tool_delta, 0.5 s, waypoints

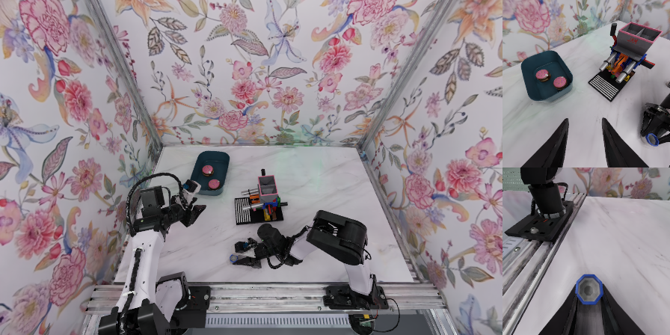R -50 864 251, -89 44 -14, -15 0 99, 29. L -186 696 394, 52 57 64, 78 0 -63, 47. Camera 882, 1 77 63, 100 -1 0

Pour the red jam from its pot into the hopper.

R500503498500500500526 L500500500500500500499
